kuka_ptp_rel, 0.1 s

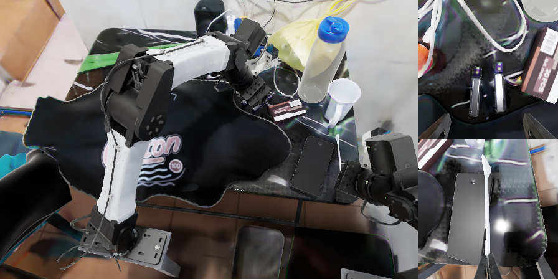R joints 27 61 27 -22 -1 35, 232 -180 73, 48 27 -83, -7 -94 -34, 3. L joints -25 126 98 -40 6 13, 453 63 59, 29 -25 -92, -64 -77 0, 81. Camera -81 10 727, 47 18 -86, 21 -97 -9

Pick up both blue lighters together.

R: PTP_REL {A1 0.21, A2 -0.31, A3 -0.77, A4 0.69, A5 0.50, A6 -0.30}
R: GRIP(0.0)
L: GRIP(81.1)
